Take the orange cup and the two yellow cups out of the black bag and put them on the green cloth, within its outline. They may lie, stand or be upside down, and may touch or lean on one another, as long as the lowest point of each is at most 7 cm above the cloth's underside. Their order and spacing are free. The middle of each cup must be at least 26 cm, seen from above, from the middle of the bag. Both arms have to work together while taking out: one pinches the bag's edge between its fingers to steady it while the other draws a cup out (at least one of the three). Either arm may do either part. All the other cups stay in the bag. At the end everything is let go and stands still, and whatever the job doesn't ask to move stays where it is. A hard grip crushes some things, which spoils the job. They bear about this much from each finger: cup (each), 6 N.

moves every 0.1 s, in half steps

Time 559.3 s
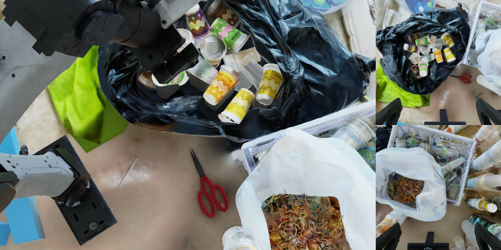C577 R568648213538589525555500416093 L501649316541588523557495418094

R480500513504502502491
R460500527507504504491
R438498541513508506495
R424492545516512508500
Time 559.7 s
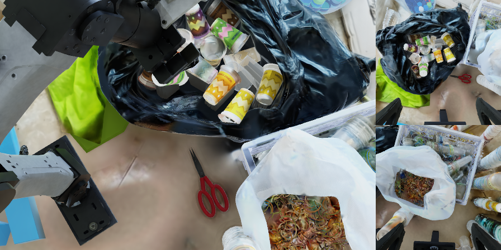C577 R562649218536589528556504417085 L501649316541588523557495418094

R424492541516518508500
R423496540517520511500
R423500538516522512500
R425500539516524512500
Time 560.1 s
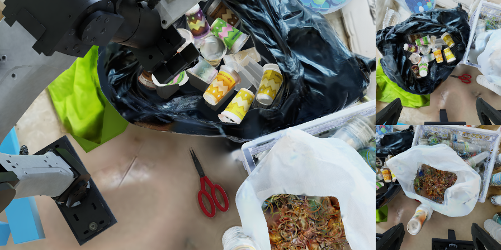C577 R549648227533587535553514416085 L501649316541588523557495418094

R449500522511522510500
R452500521511524510500
R447500525512524508500
R431500537513522509500
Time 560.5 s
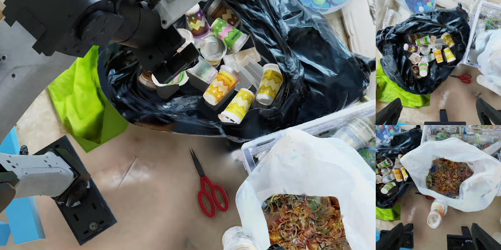C577 R538648234530587539549521415085 L501649316541588523557495418094

R451498523513520506500
R460496523513526506500
R457496528515526505500
R440494542517522506500
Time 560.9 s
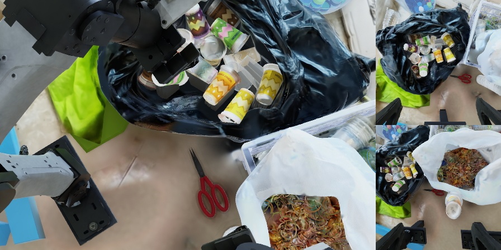C577 R527648239528586542544527415085 L501649316541588523557495418094

R461496530513522504500
R468500533515526505500
R465506541515526505500
R448510552520524505500
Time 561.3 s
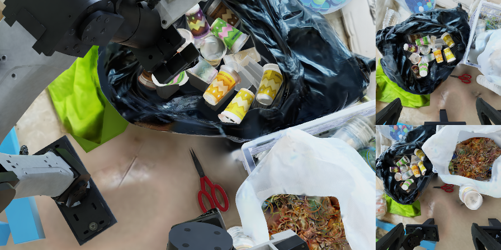C577 R518649244526585545538534414085 L501649316541588523557495418094

R465506543516522503500
R472510544518524504500
R469516549520524505500
R457526557520522505500
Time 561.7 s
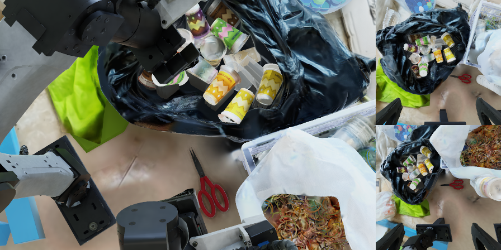C577 R510652251526583549532540414085 L501649316541588523557495418094

R468518547518520504500
R474522549521520503500
R474528552522522504500
R465540558522520504500
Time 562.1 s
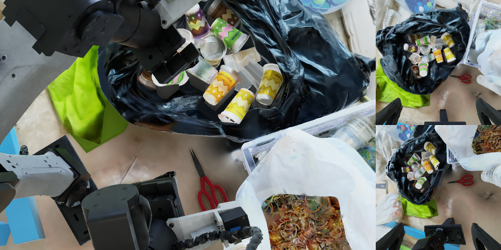C577 R503659257526581552525546415085 L501649316541588523557495418094

R475526550519516503500
R480528550521516503500
R479534552524518505500
R473550556524518505500
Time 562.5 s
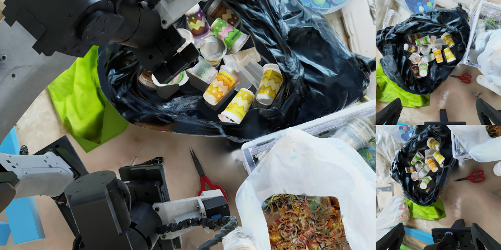C577 R498666263526579556518552417085 L501649316541588523557495418094

R479538548520514505500
R483536548522516504500
R487540549526516506500
R482558551526516506500
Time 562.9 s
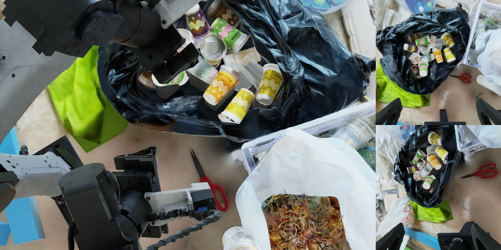C577 R495676269527576559512558420085 L501649316541588523557495418094

R486544542520514505500
R491540542522514504500
R495542542526514506500
R496564540526516506500
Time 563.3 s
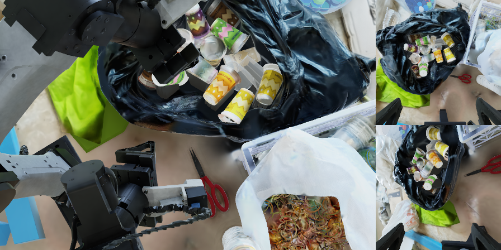C577 R493687273527573563505564423085 L501649316541588523557495418094

R497548534521512503500
R498542537524512505500
R499542538528512507500
R502562537528514507500
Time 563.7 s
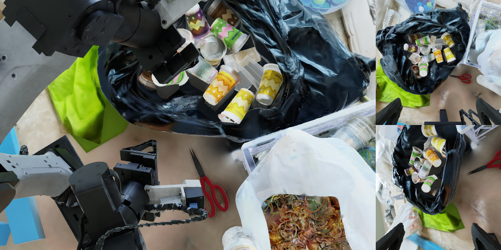C577 R492698276528570566500569427085 L501649316541588523557495418094

R504548529520512505500
R504542533523514507500
R504540538528514507500
R507562537528516507500
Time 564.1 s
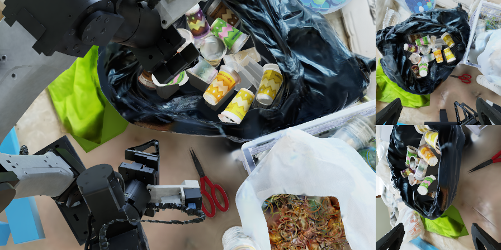C577 R492710279528567569495573432085 L501649316541588523557495418094

R507548526522514504500
R510536538524512505500
R510524547526512506500
R513534546524512505500
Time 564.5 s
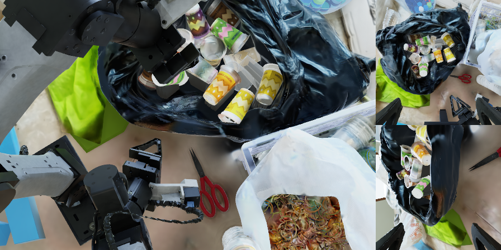C577 R491720283528563572490577437085 L501649316541588523557495418094

R518536536518512504500
R517518528516510503500
R517506528514508503500
R516504526511506501500
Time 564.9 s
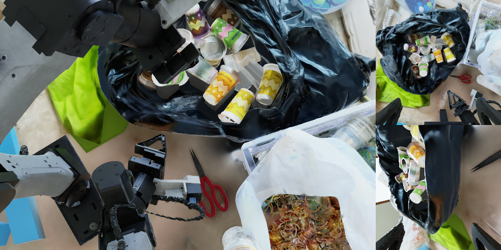C577 R493725286529560574487579441085 L501649316541588523557495418094

R516508526507506499500
R512508526505504498500
R509502527507502499500
R509502527505502498500
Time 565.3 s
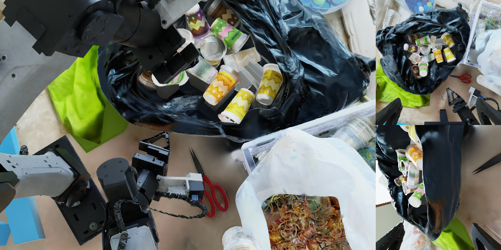C577 R494727288531559574485580442085 L501649316541588523557495418094

R510504525
R508504524
R506500519
R505498513
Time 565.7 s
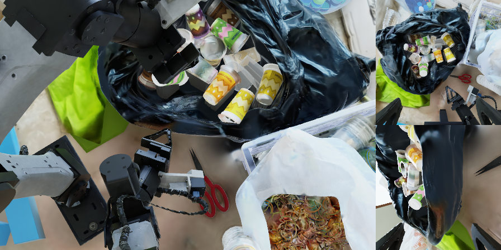C577 R495728290531559574485580443085 L501649316541588523557495418094

R505498512
R504498511
R504498511
R505498509
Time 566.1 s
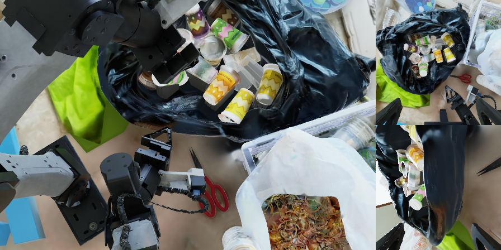C577 R495728291531559575485581443085 L501649316541588523557495418094

R504498506
hold
hold
hold
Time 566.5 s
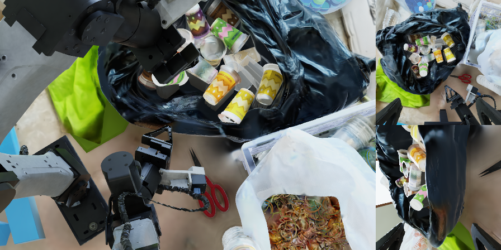C577 R495728292531558575486581443085 L501649316541588523557495418094

hold
R506510514 L506522501499498502495
R511522528 L511544501496494505495
R516530539 L515568501495490506495
R517532542 L521574503497488505495
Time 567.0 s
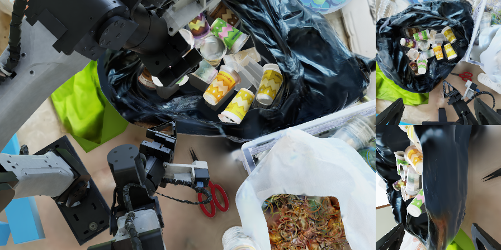C577 R498732296533558574486581443085 L502658316536591520559495419087

R514526540 L522568504500488504495
R509520536 L522564509501486503495
R505518531 L525564512502484501495
R504518529 L526572511501484503495
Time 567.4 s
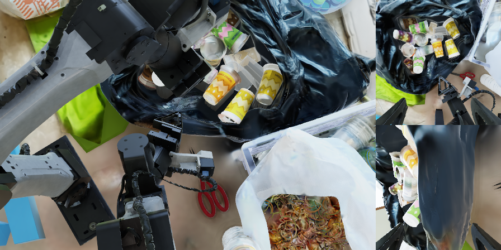C577 R500736302533558575486581443085 L504672315530593519563495422080

R502512519 L522548511502488501495
R503512517 L523550511499488502495
R505514518 L523558511499486502495
R505518522 L523580507497486505495
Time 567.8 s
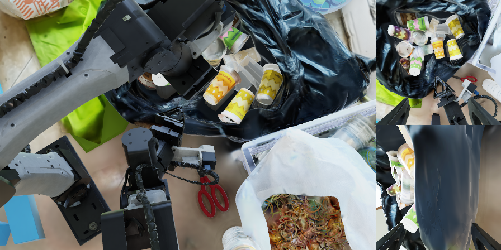C577 R501738305532558575486581443085 L507682316527594519567496426073

R504516515 L518560504497488505495
R501508507 L521556508498488504495
R496502503 L523558511501486503495
R496500503 L523580507496486507495
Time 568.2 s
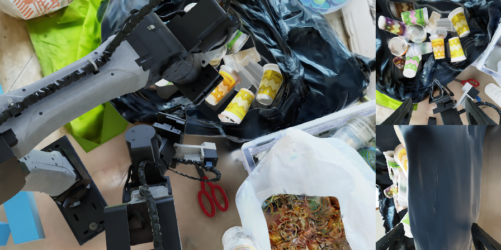C577 R502740306532558575486581443085 L510692316523596518571496429066

R496500503 L516562503496490507495
R497500501502498501495 L518560509497488505495
R498502499502498501495 L520560510500488504495
R498502499500498500495 L520580510498486508495
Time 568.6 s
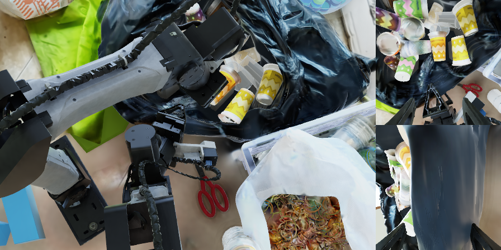C577 R502739307531557576486582444080 L512703317518597516574497433059

R499504497499500502495 L513564504496490507495
R500506496497500501495 L513560509501492503495
R500504496497500501495 L514554512503494499500
R502504496498500499495 L514560512
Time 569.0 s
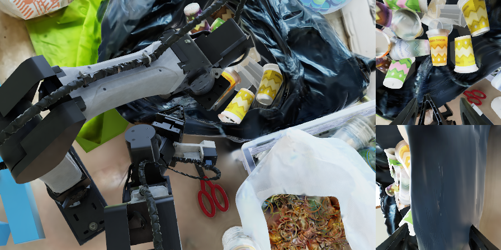C577 R501739307531557576486582444073 L514714318516598515576498435054

R503504495498500499495 L512558508
R503504495498500499495 L510540507
R501504494498500499495 L510530507
R500504496498500499495 L508526506
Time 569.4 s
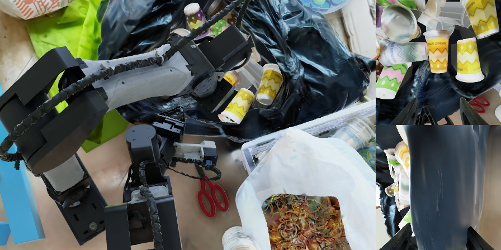C577 R502739307531558576486581444065 L516720319517597516576497436054

R500502496498500499495 L503528504
R499502497500500500495 L499528502
R499502497500500500495 L497526501
R500500500500500500495 L499526502
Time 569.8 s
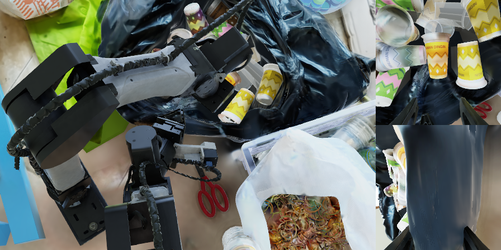C577 R502740306531558575486581443058 L517723320517597516576497436054

R499498502500500500495 L497526501
R499498502500500500495 L496524500
R499498502500500500495 L494516499
R499498502500500500495 L492512498
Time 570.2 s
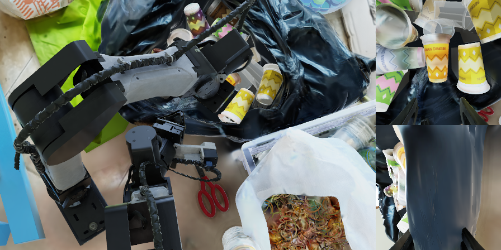C577 R502740306531558575486581443051 L518725321517597516576497436054

R499498502500500500495 L493508496
R499498502500500500495 L491510496
R499498502500500500495 L491510496
R499498502500500500495 L491510496
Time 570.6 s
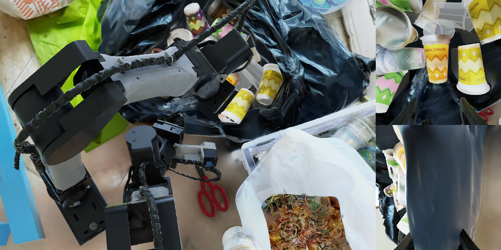C577 R502740306531558575486581443044 L518725321517597517577497436054

R499498502500500500495 L491508496
R499498502500500500495 L493506496
R499500502500500500495 L495504497
R500500500500500500495 L495502496
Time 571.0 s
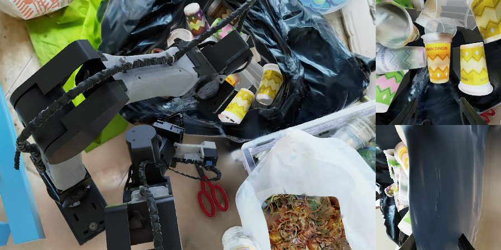C577 R502739307531558576486581444037 L517726321516597517577498436054

R499502497500500500495 L495502496
R499502497500500500495 L497500496
R499504497497500501495
R500504496497500501495
